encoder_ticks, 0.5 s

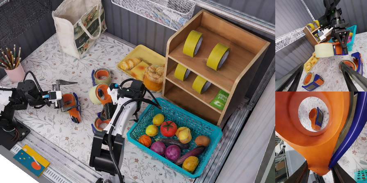R joints 17 86 72 -70 -41 -29, 231 -117 170, -12 65 -75, 72 -46 -52, 46. L joints -54 58 16 43 -4 32, 212 29 224, 64 -77 3, -64 -55 -54, 90. Camera -249 -593 1248, 49 33 -81, 55 -83 -1
2241,3031,2870,1251,1584,1713,46,1428,2712,2236,2543,2008,2416,90

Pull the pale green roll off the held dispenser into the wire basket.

2233,3004,2832,1269,1478,1664,2,1428,2708,2238,2536,2006,2415,90
